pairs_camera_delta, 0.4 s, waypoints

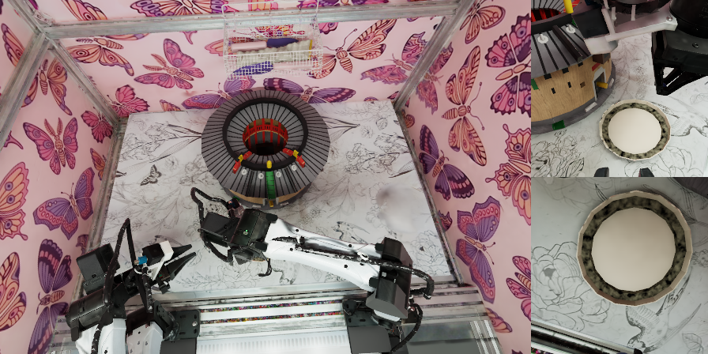R -31 175 708, 0 25 97, 88 -47 12, 12. L -185 182 642, 80 -37 47, 55 75 -36, 16. Camera 869, -1 -44 -90

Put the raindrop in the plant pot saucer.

R: position x=+5 y=-101 z=+13 rotation rx=+13.7 ry=+4.7 rz=+22.8 grip=-12 | L: position x=+0 y=+0 z=+0 rotation rx=-0.1 ry=+0.1 rz=+0.0
